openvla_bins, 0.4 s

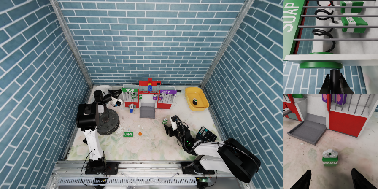R 206 221 890, -33 -37 87, 93 -28 24, 68. L -177 -22 970, 79 -45 42, -1 67 74, 16. Camera 893, 1 -64 -77

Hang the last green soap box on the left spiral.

121 121 139 142 122 134 189 127 128 128 129 127 127 84
